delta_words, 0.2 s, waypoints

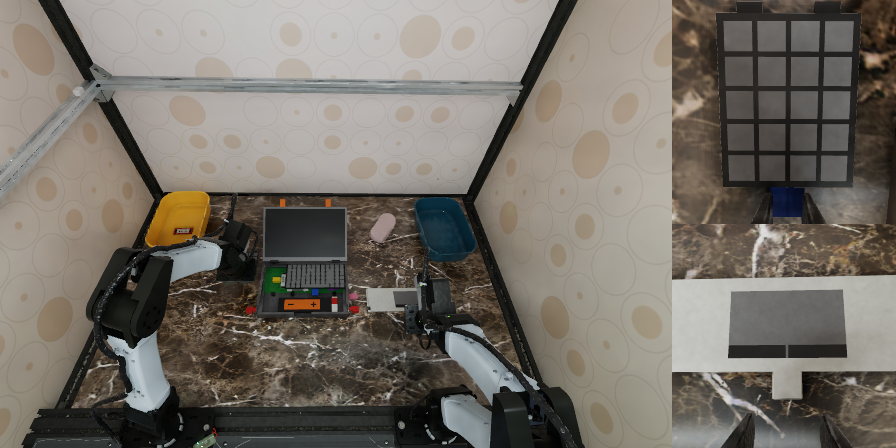R 234 828 383, -2 86 51, 100 1 2, 40. L -260 861 516, -1 95 31, 100 0 1, 17. Camera 875, 2 76 65, 100 -2 0

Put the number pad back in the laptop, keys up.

R right 0 open 1 L left 3 up 25 near 15 tipleft 1 close 14
